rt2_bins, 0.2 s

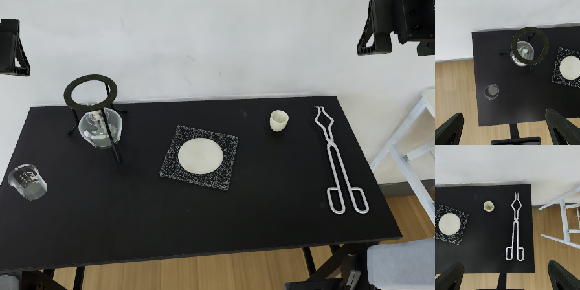R 272 -291 322, 50 1 -87, -2 -100 -2, 92. L 283 277 294, 43 -2 -90, -4 -100 0, 92. Camera -83 10 573, 61 -9 -79, -9 -99 4

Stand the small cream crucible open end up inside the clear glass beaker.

0 128 128 128 128 128 128 0 137 89 116 126 125 116 15
